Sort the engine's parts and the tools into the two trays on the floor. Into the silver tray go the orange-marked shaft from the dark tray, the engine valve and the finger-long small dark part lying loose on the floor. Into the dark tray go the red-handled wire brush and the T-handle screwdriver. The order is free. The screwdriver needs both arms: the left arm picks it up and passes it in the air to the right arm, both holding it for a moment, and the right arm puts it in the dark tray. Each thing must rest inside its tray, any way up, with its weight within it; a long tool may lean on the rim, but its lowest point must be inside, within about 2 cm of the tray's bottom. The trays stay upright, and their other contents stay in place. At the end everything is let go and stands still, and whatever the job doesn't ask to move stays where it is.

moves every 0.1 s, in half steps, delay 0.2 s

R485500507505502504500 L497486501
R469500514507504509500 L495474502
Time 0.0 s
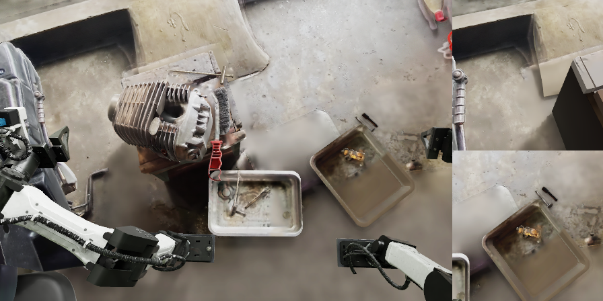C577 R618678299505585552600495500094 L392677305507557582600497494094

R435498526516508521492 L492444504
R409490535527510531492 L495424502
R374482535532514548489 L510420514496502494500
R354470534538516560493 L525432526491504490500
R336464524533516574489 L547466557485506484492
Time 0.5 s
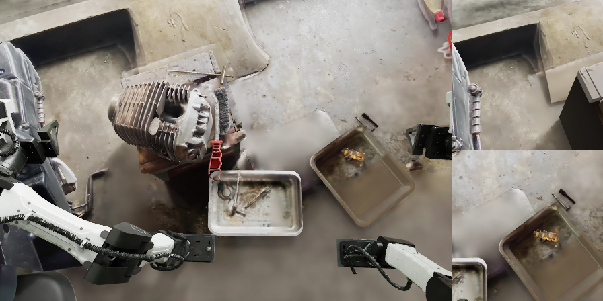C577 R608681302498584554600503499085 L389667307504556583600501494094

R331462514530516583492 L565494585480508480492
R332456495519514590489 L581524610476508479491
R330452481513510594493 L583536624474506482495
R333448461503506597490 L590546622474502484490
R339446446494500600493 L591548618477498487492
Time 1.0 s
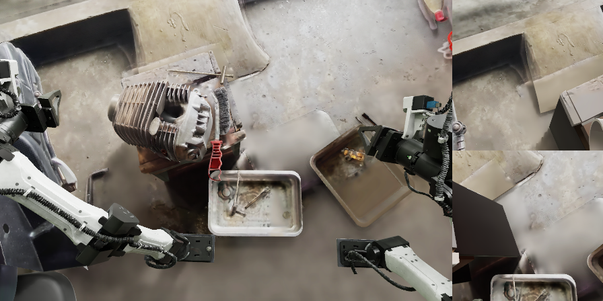C577 R575680302469570564591542498067 L399659323513560579599499484084

R362446440488498591491 L601550604476494489489
R384444439485496584495 L604546599477494492493
R417444453487498565500 L612544591480492497490
R441448464490498552500 L618546581480492497493
R466454481498500535500 L624554562475492497491
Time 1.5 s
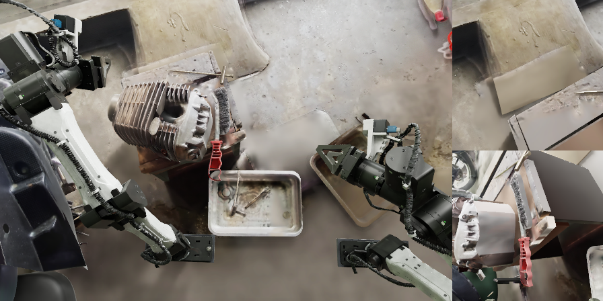C577 R548678290438553557561579494054 L423670347524571566597489478067

R481464489502498524500 L627558554475490499494
R489468494505498517500 L630562541473490503492
R491470495506496513500 L635564525473490505494
R492472493506496513500 L637562505471490509492
R494474494507496511500 L635566491469490510495
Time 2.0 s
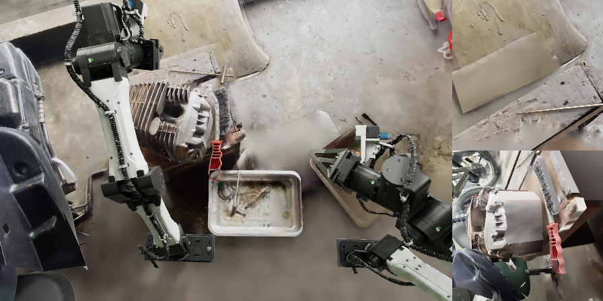C577 R543674287431547556550586489054 L453681358526581553596484476053

R496478494505498508500 L633570474467488514492
R497484497504498506500 L631572462466488518495
R496494499 L610564455471488521493
L592558452475488523500
L553542460481488518500
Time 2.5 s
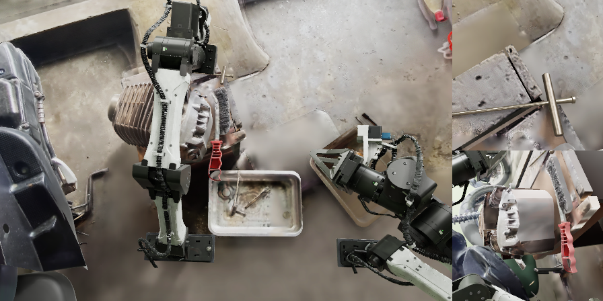C577 R543671287429542556545589492054 L486692356523590538596486476042

L528532470486488516500
L502524482489488513500
L493520489492490510500
L490518492492492510500
L492516493493494508500
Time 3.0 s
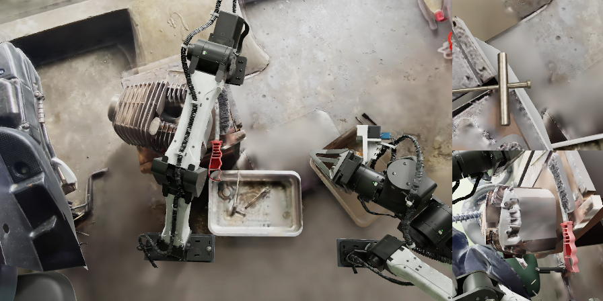C577 R543671287428541556545589492054 L498698350516594531597491479038

L494516494493496508500
L494512494495496507500
L496508494496498505500
L499502496
L499502496
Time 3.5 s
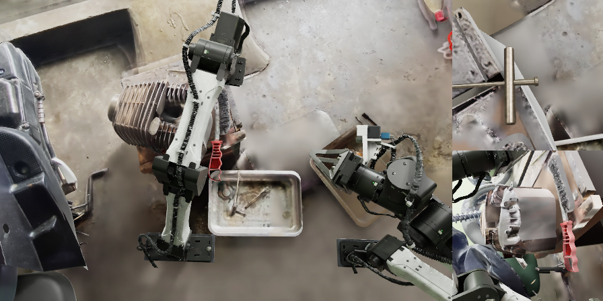C577 R543671287428541556545589492054 L497699350512595529598493481038

hold
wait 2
L498518506496498501500
L496536511491496501500
L491562518487492502500
L486580521482490502500
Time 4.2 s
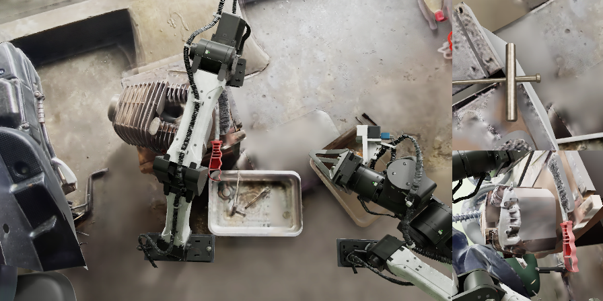C577 R542671287428541556545589492054 L497701350511595528598494482038

L486572516484492503500
L487560512487494502500
L486544510491496501500
L487534508496496501500
L487524506
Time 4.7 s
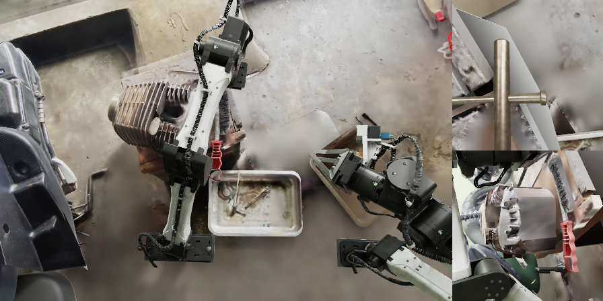C577 R542671287428541556545589492054 L498714352508598517599495485038

L489518507
L490506511
L491504514
L491504514
L491504514
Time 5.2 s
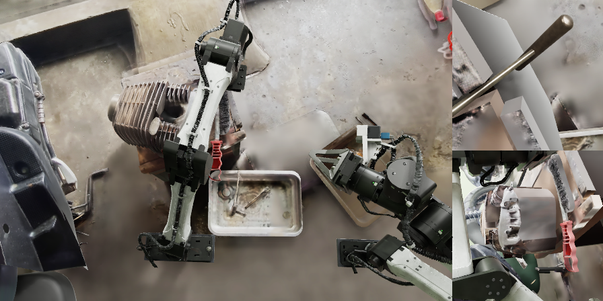C577 R542671287428541556545589492054 L497718351507599514599496485038

L490502509
L494500506
L497498503
L501494503
L503494499
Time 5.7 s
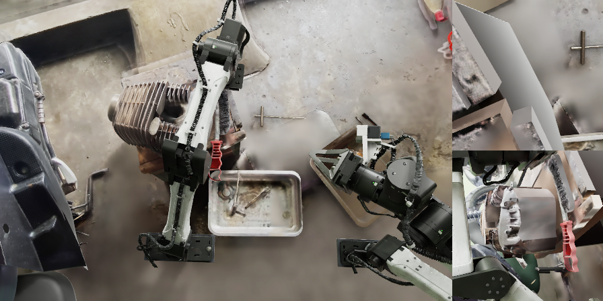C577 R542671287428541556545589492054 L496719352507599515599495487038

L501494498
L501494498
L501494498
L501494498
L501494498
L501494498
L501494498
L501494498
L501494498
L501494498
L501494498
L501494498
L501494498
L501494498
R502512513495504496500 L502476501505500498500
R501522526491508495500 L501456503510500495500
R505550557483518489500 L502412507524500492500
R508574584473526486500 L500370511536500489500
R522598610466538483500 L479334516548494485500
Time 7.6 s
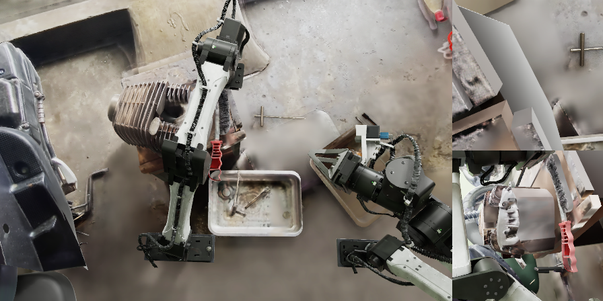C577 R542672287429543555546588490054 L496718353507598517599495487038

R534606623464546483500 L457316525555488484500
R547608623466550483500 L418330534554480486500
R555604620469550485500 L393348544553474487500
R563602614471552485500 L369380544546468491500
R568600612473552486500 L361396543543466494500
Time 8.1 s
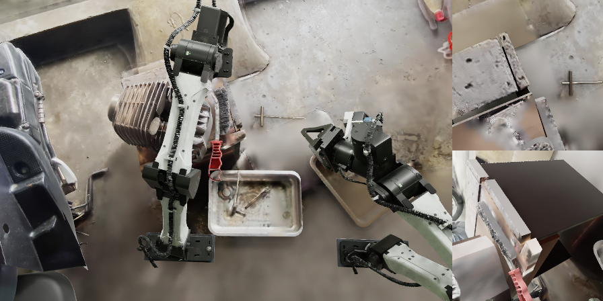C577 R546698306448567553553574458054 L487688354512589543599491492038

R575604606476552485506 L351410536537466496500
R582608598476552485506 L346414527537464498500
R588614585476550485500 L340420512533464501500
R594618576474550484500 L340426502531464503500
R598622563474550482500 L357436495526468503500
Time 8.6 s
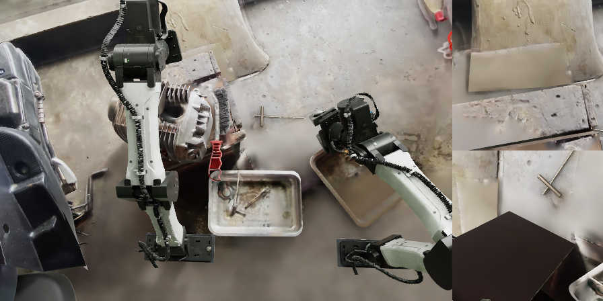C577 R560725322472585545545553428060 L455674357500580560598488516038

R602626552473550482500 L373448492524472504500
R609630535473550482500 L411460500519480505500
R612632526471550479500 L441464504518486504500
R614632509471548479506 L471472511514494503500
R614634496470548478506 L486478516512498502500
